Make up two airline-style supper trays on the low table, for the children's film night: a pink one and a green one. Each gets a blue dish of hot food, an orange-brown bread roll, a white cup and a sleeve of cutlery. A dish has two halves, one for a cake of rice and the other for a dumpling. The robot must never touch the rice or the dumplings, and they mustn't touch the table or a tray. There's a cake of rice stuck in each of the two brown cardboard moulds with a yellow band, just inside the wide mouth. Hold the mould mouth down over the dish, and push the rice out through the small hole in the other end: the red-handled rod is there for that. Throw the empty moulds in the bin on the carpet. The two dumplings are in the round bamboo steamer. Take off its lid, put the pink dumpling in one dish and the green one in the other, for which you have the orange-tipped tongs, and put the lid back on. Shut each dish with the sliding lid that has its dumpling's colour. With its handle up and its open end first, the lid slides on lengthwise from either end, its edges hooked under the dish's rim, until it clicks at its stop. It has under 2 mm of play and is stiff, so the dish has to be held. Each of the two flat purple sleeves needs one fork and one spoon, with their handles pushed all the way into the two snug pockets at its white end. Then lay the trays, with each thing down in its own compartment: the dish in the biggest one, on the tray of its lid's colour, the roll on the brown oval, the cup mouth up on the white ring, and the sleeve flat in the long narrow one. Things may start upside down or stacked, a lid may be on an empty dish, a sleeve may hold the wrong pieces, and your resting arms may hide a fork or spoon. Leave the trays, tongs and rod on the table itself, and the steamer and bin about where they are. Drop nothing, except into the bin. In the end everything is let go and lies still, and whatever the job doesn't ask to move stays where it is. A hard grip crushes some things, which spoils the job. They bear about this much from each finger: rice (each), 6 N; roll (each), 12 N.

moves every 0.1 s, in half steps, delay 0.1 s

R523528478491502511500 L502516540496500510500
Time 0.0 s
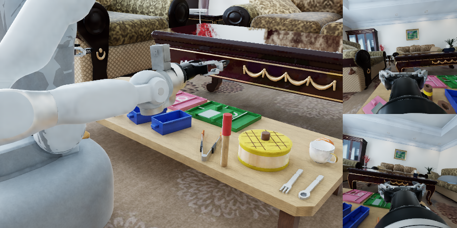C522 R535556500566494575573485434102e421557380 L410569620563501578578506437101e299558499

R549556455481502521500 L506532578490500521500
R569576436474504525500e550472460 L504538610487500535500
R579586426473504529500e560474461 L504550622485500545500
R580592422473504529460 L500550612489502555463
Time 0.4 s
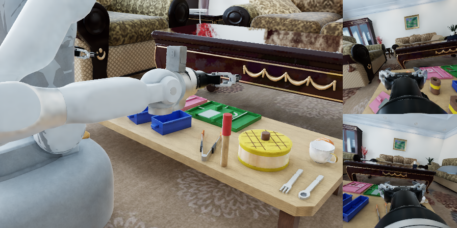C522 R544569491566515573575489435102e428554376 L411579636561522577575516436101e300559515

R584590420473504529460 L496558596491502562463
R584590420473504529460 L494558571498508564473
R587586420473504527461 L492556552503516564491
R584590420474506528473 L488564528502526559500e490388619
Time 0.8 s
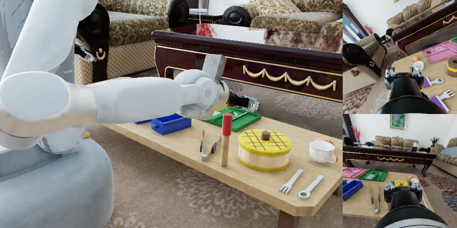C522 R558586477562540567576492435060e440550371 L410590652549547574563540433066e301553541

R586590419474506528485 L486562514501536555500e492370606
R586592419474504531500e613456490 L479564496492544549500
R584594420474504531500e626442494 L475558486485546545500
R580594419471506531500 L469552477476546538500
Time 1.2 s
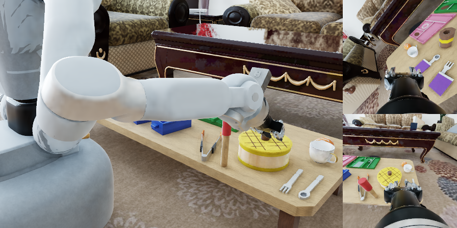C522 R576606460550567555575497434033e464543369 L408605653544569557518556419065e300528564

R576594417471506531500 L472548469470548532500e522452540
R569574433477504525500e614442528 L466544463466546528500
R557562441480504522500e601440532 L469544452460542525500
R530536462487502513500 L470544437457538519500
